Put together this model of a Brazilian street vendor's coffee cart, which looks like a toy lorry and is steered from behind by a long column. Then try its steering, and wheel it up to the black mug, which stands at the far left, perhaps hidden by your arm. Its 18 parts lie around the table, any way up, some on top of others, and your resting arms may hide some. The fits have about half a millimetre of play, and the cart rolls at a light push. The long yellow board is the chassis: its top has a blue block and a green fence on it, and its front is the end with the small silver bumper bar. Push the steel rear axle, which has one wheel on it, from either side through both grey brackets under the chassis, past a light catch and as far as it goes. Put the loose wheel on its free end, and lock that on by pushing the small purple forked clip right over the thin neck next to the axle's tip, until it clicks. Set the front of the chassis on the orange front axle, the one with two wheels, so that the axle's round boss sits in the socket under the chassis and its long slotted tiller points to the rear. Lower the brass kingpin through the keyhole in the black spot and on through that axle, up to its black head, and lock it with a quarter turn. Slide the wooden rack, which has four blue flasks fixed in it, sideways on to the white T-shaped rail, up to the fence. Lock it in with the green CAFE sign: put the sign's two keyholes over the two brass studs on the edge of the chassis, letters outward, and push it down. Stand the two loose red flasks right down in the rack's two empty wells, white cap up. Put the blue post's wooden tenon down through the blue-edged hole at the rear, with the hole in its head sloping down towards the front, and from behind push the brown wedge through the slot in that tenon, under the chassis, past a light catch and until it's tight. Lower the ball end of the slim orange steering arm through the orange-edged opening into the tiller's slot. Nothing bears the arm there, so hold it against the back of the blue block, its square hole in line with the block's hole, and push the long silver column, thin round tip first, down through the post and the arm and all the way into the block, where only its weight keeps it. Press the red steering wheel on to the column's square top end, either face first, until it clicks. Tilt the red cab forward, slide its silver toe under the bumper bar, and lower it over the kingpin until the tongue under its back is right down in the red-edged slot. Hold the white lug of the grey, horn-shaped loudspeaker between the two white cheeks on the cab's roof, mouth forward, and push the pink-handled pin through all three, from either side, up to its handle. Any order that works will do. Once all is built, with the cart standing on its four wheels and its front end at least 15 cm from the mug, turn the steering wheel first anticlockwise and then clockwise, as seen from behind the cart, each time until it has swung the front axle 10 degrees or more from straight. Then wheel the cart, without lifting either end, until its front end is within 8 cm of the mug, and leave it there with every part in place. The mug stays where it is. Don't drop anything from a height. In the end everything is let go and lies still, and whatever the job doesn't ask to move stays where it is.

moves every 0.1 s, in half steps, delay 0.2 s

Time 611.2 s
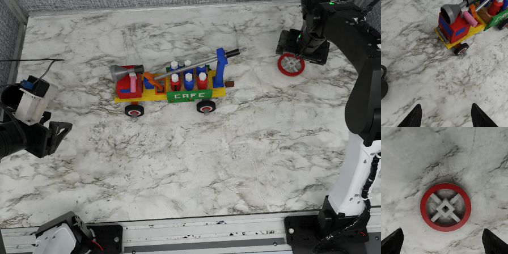C568 R575683381506596528596503472090 L424646314532574559588500453056

R503508495
hold
R502494501
R500494500
R499494502
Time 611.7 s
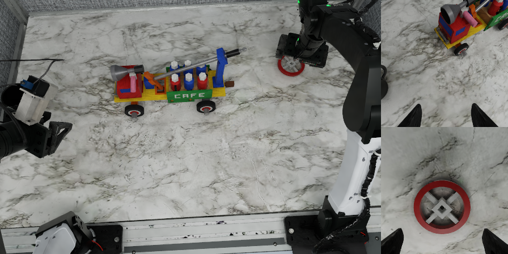C568 R576686380507597525596500472090 L424646314532574559588500453056

R499496502
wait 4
R501508507
R501518512
R501526516
R500526513
R501526512
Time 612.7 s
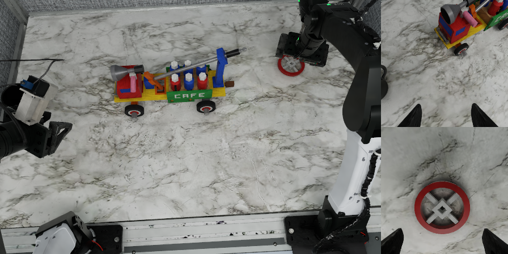C568 R576686381507597525596500472090 L424646314532574559588500453056

R501524512
R501524512
R501528512
R502530510
R501526507
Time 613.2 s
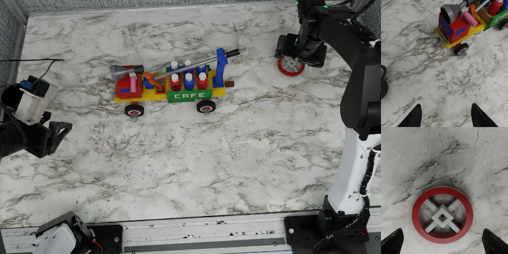C568 R576689382507597525596500472090 L424646314532574559588500453056

R500522504
R501518503
R500516500
R501516498
R500512496
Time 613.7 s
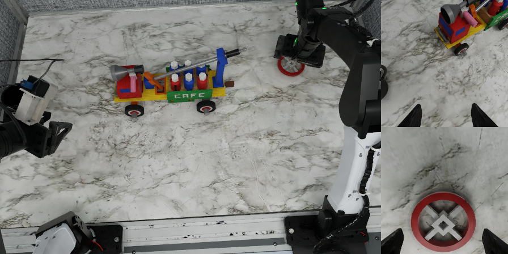C568 R576691384507596526596500472090 L424646314532574559588500453056

R500510496
R499508493
R498506495
R500504496
hold
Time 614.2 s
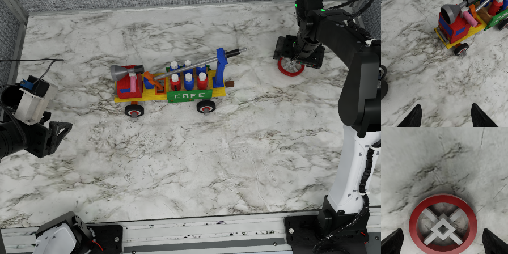C568 R576692384507596526596500472090 L424646314532574559588500453056

hold
R498502499
R499504502
R499506502
R499508502
R499508502
R499508502
R498512504
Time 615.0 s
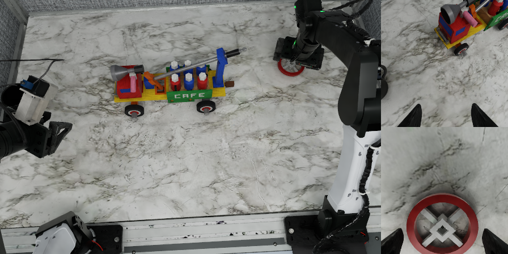C568 R576694383507597525596500472090 L424646314532574559588500453056

R500516504
R500514504
R498508504
R498502504
hold
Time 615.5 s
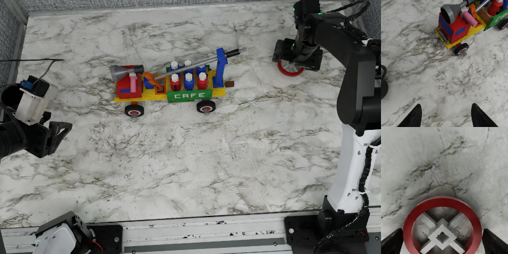C568 R576696384507597525596500472090 L424646314532574559588500453056

hold
R499500502499500502460
R499500502499500502460
R499498502499500502460
R499498502500500500460
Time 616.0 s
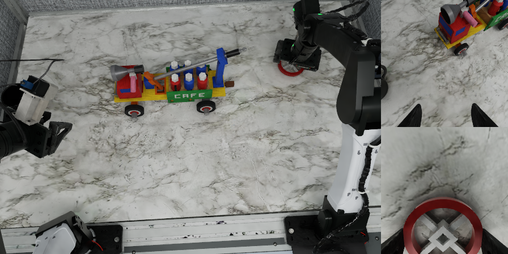C568 R576696384507597525596500472083 L424646314532574559588500453056

R499498502500500500460
hold
hold
hold
hold
hold
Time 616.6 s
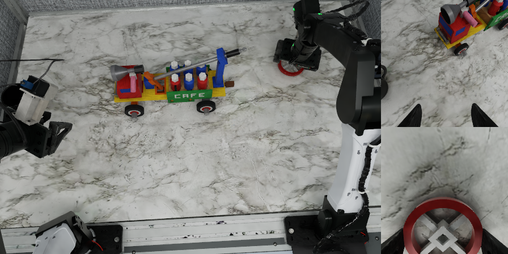C568 R576696384507597525596500472083 L424646314532574559588500453056

R500474500 L510506516490494502480
R500448500 L517510533481490502480
R496428498502502505490 L533512554475484505488
R491416496504504509490 L536512567474474507500
R489418490504504511490 L533510568479468510500
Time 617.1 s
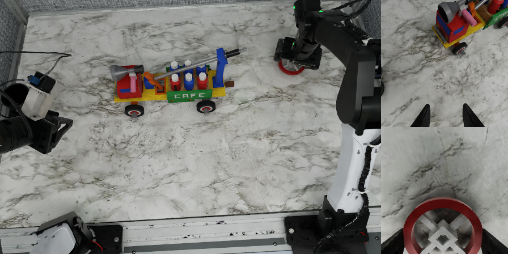C568 R576693384507597524596500472083 L428647318531579553588497453037

R480414486506508519490 L534508566486464511500
R473404487510512525490 L539506566491462513500
R467400486512514530490 L548504566496462513500
R473412491513512524490 L530500553499466511500
R471418490512512526490 L531498549504466509500
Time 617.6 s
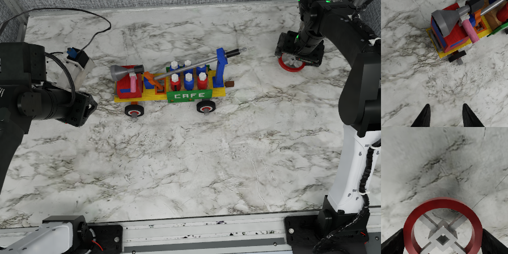C568 R573686382498598522595508469083 L440650329520587544593497463037

R468422488508514529490 L541496547509466509500
R463420484508514533490 L563496554512470508500
R470426488507512526490 L547496544511476505500
R469424487509512527490 L545496540513472504500
R465424485508512529490 L550494538516472504500
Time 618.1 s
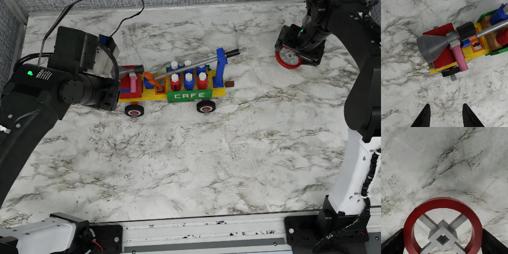C568 R568679380485596522590522462083 L452651336510588546597502474037

R461420480506514532490 L572492540519474503500
R469428482506510528490 L556494532515478501500
R468430479504510529490 L552494530518476500500
R465434476501512530490 L558492527521476499500
R461430471501512534490 L575494528522476500500
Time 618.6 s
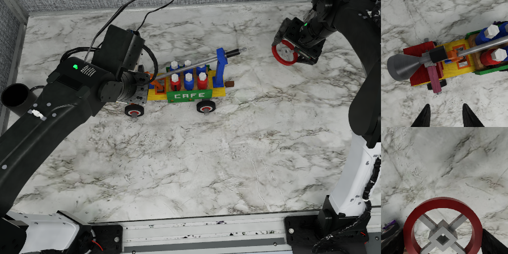C568 R563672378473593524583535457083 L463651340504586552599505485037

R468434475503510526490 L563494522519482498500
R467432472502510528490 L559494520520478496500
R465432471500510531490 L560494519522478495500
R459432466498510535490 L576494518525476495500
R468440471499508529490 L563498513520482496500
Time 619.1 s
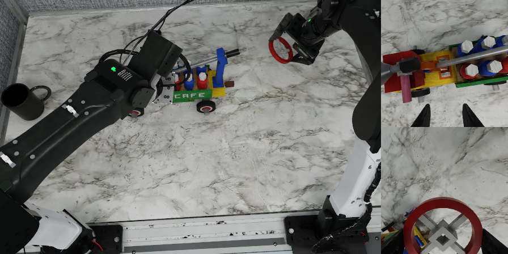C568 R558666375461589524574546450083 L477652342500581559600505494037

R466436470498508530490 L558504518521482495500
R462432468497508532490 L559508520523480494500
R459428462496508536490 L570514521526480493500
R451416455493510541490 L555510516521484495500
R443408449489510548490 L529500514516488495500
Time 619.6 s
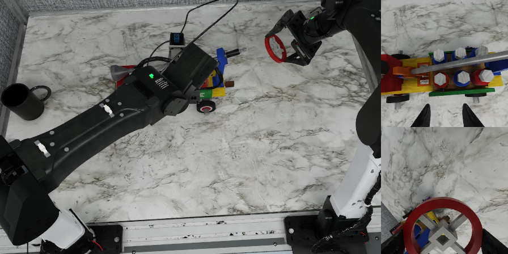C568 R552660372448582522563555444083 L491655343498575566600502501037

R439408447487508549490 L504488513513490497500
R439414447486506547490 L497486514512490499500
R445424453486504542490 L496488512509492500500
R459440462491502531490 L497490510509494500500
R458448463492500525490 L498494508506496501500
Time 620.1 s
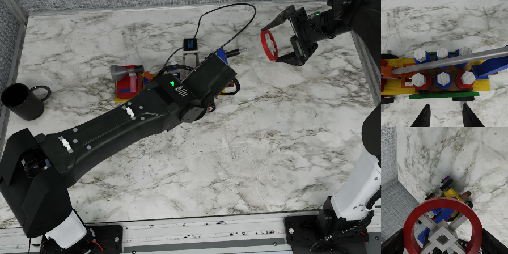C568 R545649366431570520544562435083 L495655344498572569600500504037

R457454465495498520490 L500498504
R459456466497496519490
R462456468498496517490 L501504498
R467456472501496516490 L503504499
R469456473502496514490 L501506498
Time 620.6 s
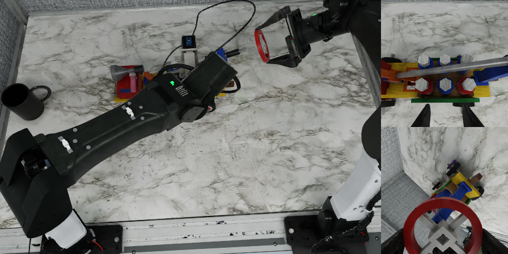C568 R539647363425564516538561430083 L495654345496570571600500506037

R469458473504496515490 L501504498
R469456473504496515490
R474458476504498513490
R480458481505498512490
R485462481506498510490
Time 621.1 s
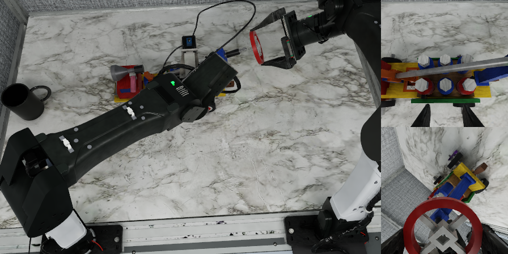C568 R536646362422562513535560428083 L495654345496570571600500506037

R487462482507496508490
R488464483509496509490
R488464483510496507490
R489468486508496506490
R491478491506498505490
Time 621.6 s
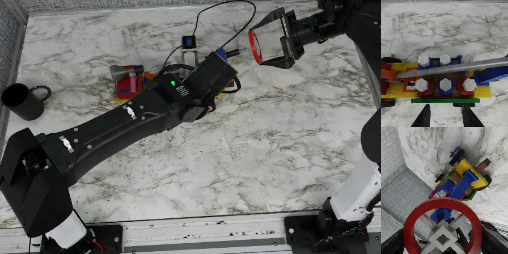C568 R535644361421560514534561429083 L495654345496570571600500506037

R495492497
hold
R501504503
R502504501
R502504501
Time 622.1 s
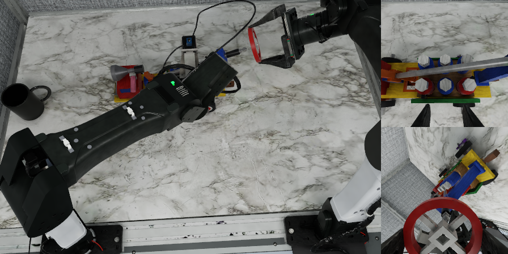C568 R534640360419557515533564431083 L495654345496570571600500506037

R502504501
R502504501
R502504501
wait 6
L498512513
L498524521
L500524522
L498530526
L496528525
L497528523
L496528521
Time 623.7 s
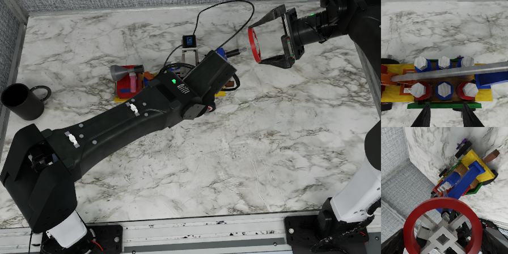C568 R534641359419557515533564431083 L495657348496571571600500506037

L496522516
L497522514
L496522516
L496524518
L494526517
